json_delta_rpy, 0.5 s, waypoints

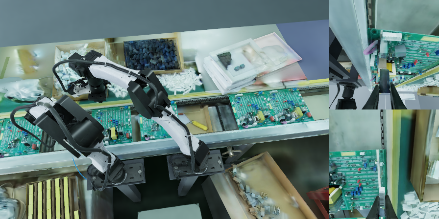R 315 217 327, 3 14 -99, 100 -3 2, 6. L 165 239 315, 9 -51 -86, 99 16 0, 15. Camera -202 3 1106, 49 -7 -87, -12 -99 1

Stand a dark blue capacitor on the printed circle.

{"right": {"position": {"x": -3.0, "y": 5.0, "z": -48.8}, "rotation": {"roll": -2.4, "pitch": 1.4, "yaw": -1.1}, "grip": 0.00}, "left": {"position": {"x": 0.7, "y": -1.5, "z": 0.4}, "rotation": {"roll": -0.5, "pitch": -0.9, "yaw": -0.2}, "grip": 0.00}}
